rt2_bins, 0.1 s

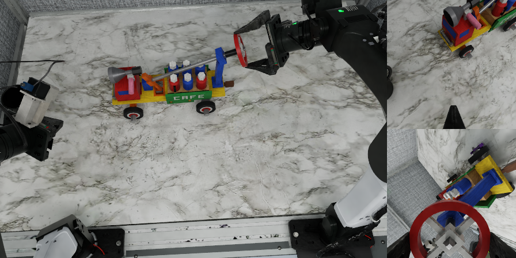R 411 -109 215, 22 80 -56, -61 -33 -72, 84. L 238 312 212, 57 -34 -74, -51 -86 1, 0. Camera -24 27 790, 38 -1 -93, -5 -100 -1

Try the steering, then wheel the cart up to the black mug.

0 128 128 128 128 119 132 25 128 128 128 128 128 128 255
